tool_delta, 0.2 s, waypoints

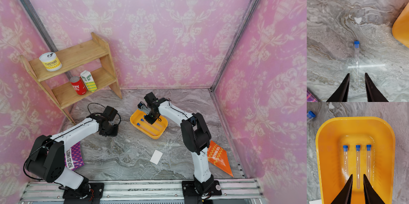R -26 793 499, -27 94 20, 58 -1 81, 23. L -256 802 409, 1 97 25, 100 0 -5, 34. Camera 870, 0 77 64, 100 0 0

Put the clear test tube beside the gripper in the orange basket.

R454517450496502512501 L500500500500500500501
